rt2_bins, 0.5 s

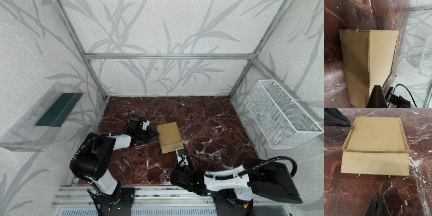R 179 -37 52, 82 22 -54, 26 -97 0, 0. L 325 86 71, 28 -83 -49, 16 -46 87, 0. Camera -49 60 798, 64 0 -77, -1 -100 0

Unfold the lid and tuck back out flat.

0 128 128 128 128 128 128 255 128 128 127 128 128 129 255
